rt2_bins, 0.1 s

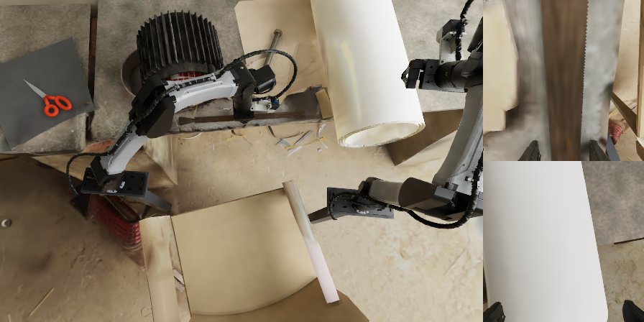R 272 -443 307, 49 1 -87, 1 -100 0, 93. L 265 -2 13, 1 -5 -100, -99 -15 0, 39. Camera -159 -24 947, 27 2 -96, 8 -100 0

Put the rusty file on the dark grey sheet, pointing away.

0 128 128 128 128 128 128 0 128 128 128 128 130 128 255
